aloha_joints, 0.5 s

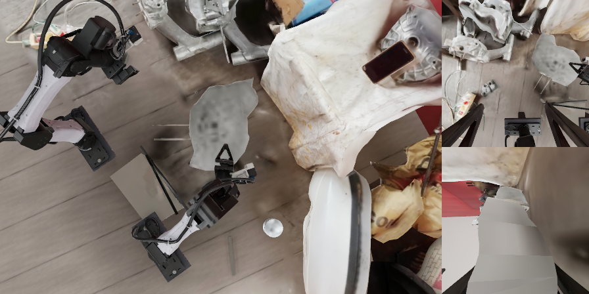R joints 6 139 32 86 -41 72, 382 -82 79, 64 72 -27, -13 -24 -96, 70. L joints 11 78 100 -85 6 12, 276 271 417, 46 0 -89, -3 -100 -1, 92. Camera 269 -218 1554, 7 11 -99, 82 -58 0
[0.200, 1.360, 1.738, -1.487, 0.102, 0.214, 1.00, 0.098, 2.434, 0.558, 1.499, -0.711, 1.259, 0.76]

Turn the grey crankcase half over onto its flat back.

[0.200, 1.360, 1.738, -1.487, 0.102, 0.214, 1.00, 0.107, 2.433, 0.567, 1.489, -0.711, 1.278, 0.32]
